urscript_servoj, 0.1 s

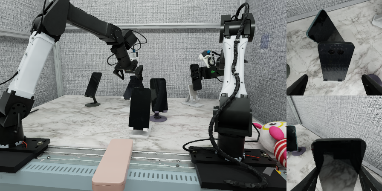R joints -16 124 86 13 -56 -22, 569 -322 174, 71 66 -24, 68 -73 2, 72. L joints -34 117 102 -40 -8 -11, 451 25 165, 55 -21 -81, -35 -94 0, 98. Camera -438 -124 276, 97 10 -22, 10 -100 0
servoj([-0.2789, 2.1724, 1.5092, 0.2299, -0.9802, -0.3754]) # right
rq_move(68) # right
servoj([-0.5984, 2.0436, 1.7874, -0.7012, -0.1381, -0.1946]) # left
rq_move(1) # left

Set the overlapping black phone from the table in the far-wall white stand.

servoj([-0.2489, 2.2429, 1.5268, 0.3130, -0.9645, -0.3328]) # right
rq_move(94) # right
rq_move(0) # left
